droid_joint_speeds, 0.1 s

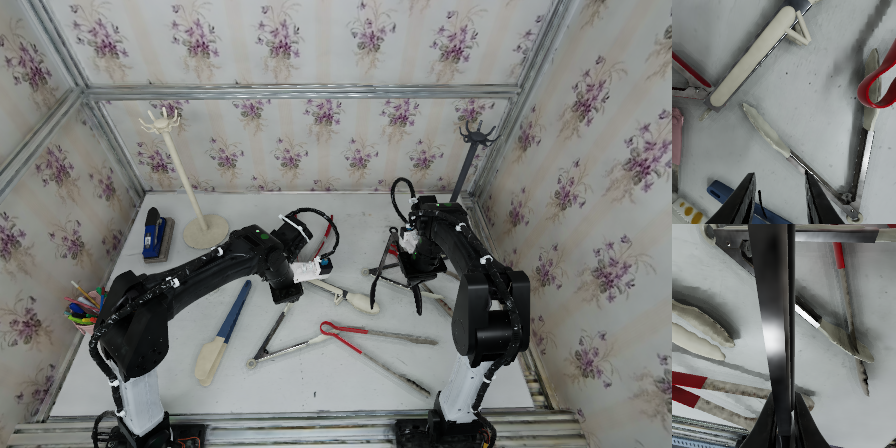R joints 3 104 85 -72 -4 -8, 329 -273 118, -1 8 -100, 18 -98 -8, 11. L joints -41 109 90 -58 2 31, 302 28 113, 14 -17 -98, -95 -30 -8, 36. Camera -136 -58 891, 65 -2 -76, -2 -100 2

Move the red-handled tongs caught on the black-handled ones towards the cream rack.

[-0.10, -0.03, -0.05, 0.00, 0.00, 0.26, 1.00, -0.29, 0.17, 0.22, -0.01, 0.08, 0.08, 0.62]
